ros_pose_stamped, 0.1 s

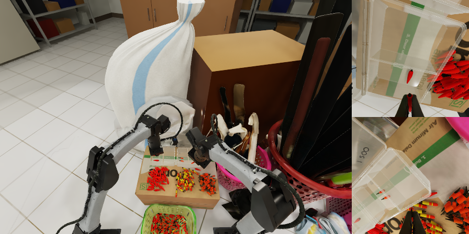R 306 -153 83, 30 5 -95, -66 -71 -25, 4. L 350 55 73, 1 -1 -100, -97 -26 -1, 7. Camera -91 -52 800, 70 0 -71, -1 -100 -2
right_pose: {position: {x: 0.3057, y: -0.1528, z: 0.0833}, orientation: {x: -0.914, y: 0.375, z: -0.133, w: 0.080}}
right_gripper: {position: 0.0042}
left_pose: {position: {x: 0.3502, y: 0.0550, z: 0.0731}, orientation: {x: 0.792, y: -0.610, z: 0.006, w: 0.000}}
left_gripper: {position: 0.0067}

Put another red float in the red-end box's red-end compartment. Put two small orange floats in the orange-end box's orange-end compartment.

right_pose: {position: {x: 0.3418, y: -0.1451, z: 0.0800}, orientation: {x: -0.902, y: 0.362, z: -0.216, w: 0.092}}
right_gripper: {position: 0.0000}
left_pose: {position: {x: 0.3541, y: 0.0591, z: 0.0664}, orientation: {x: 0.781, y: -0.624, z: -0.005, w: -0.003}}
left_gripper: {position: 0.0000}
